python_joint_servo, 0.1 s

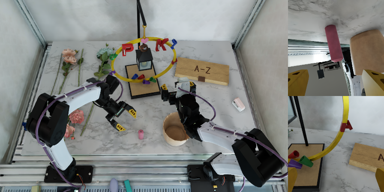R joints 35 74 24 38 25 3, 349 -161 172, 97 14 -19, 15 -99 4, 93. L joints -27 101 65 -56 49 -70, 202 50 93, -39 -66 -65, 73 -65 22, 61. Camera -158 -9 950, 50 -1 -87, -1 -100 1
right.servo_j([0.609, 1.286, 0.413, 0.672, 0.430, 0.054])
right.gripper.move(0.093)
left.servo_j([-0.474, 1.771, 1.140, -0.976, 0.850, -1.222])
left.gripper.move(0.061)

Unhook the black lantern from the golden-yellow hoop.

right.servo_j([0.874, 1.316, 0.486, 0.771, 0.720, 0.033])
left.servo_j([-0.401, 1.522, 0.953, -0.820, 0.833, -0.898])
left.gripper.move(0.067)
